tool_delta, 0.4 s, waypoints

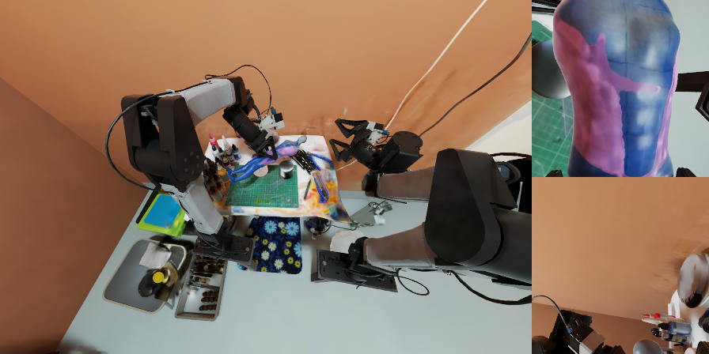R 203 333 412, -55 -6 83, 8 99 13, 87. L -16 378 373, 58 78 -23, 38 -51 -77, 65. Camera 548, -7 80 59, 100 9 0

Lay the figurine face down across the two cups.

R500500500500500500501 L533500481477527470490
